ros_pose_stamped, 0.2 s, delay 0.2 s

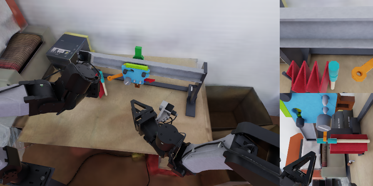R 261 34 143, 74 68 0, 1 -1 -100, 50. L 333 203 182, 86 1 -51, -1 -100 -4, 33. Camera -49 -39 673, 57 10 -81, 17 -99 0
right_pose: {position: {x: 0.2613, y: 0.0338, z: 0.1426}, orientation: {x: -0.650, y: 0.280, z: -0.289, w: 0.645}}
right_gripper: {position: 0.0497}
left_pose: {position: {x: 0.3331, y: 0.2028, z: 0.1824}, orientation: {x: -0.868, y: 0.015, z: -0.495, w: 0.013}}
left_gripper: {position: 0.0333}

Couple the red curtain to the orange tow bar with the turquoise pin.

right_pose: {position: {x: 0.2613, y: 0.0338, z: 0.1427}, orientation: {x: -0.650, y: 0.280, z: -0.289, w: 0.645}}
right_gripper: {position: 0.0504}
left_pose: {position: {x: 0.3370, y: 0.1947, z: 0.1822}, orientation: {x: -0.866, y: 0.020, z: -0.500, w: -0.011}}
left_gripper: {position: 0.0318}
